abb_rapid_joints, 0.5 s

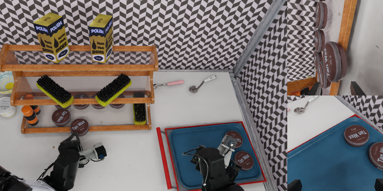R joints 16 55 26 -16 37 32, 277 -331 126, 70 -42 -58, -52 -85 -1, 93. L joints -34 106 28 52 -28 68, 377 145 53, 91 -6 -40, -41 -14 -90, 39. Camera 9 -3 895, 55 -11 -83, -6 -99 9
T_ROB_R: MoveAbsJ [16.3,55.1,25.6,-15.9,36.7,32.5], vmax, fine, tool0;
T_ROB_R: g_MoveTo 92.9;
T_ROB_L: MoveAbsJ [-34.0,106.1,27.9,52.2,-28.3,68.2], vmax, fine, tool0;
T_ROB_L: g_MoveTo 39.3;

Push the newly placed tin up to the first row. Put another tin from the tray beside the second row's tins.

T_ROB_R: MoveAbsJ [-5.5,50.9,20.6,-12.7,25.0,21.7], vmax, fine, tool0;
T_ROB_R: g_MoveTo 88.5;
T_ROB_L: MoveAbsJ [-34.0,106.1,27.9,52.3,-28.3,68.2], vmax, fine, tool0;
T_ROB_L: g_MoveTo 40.1;
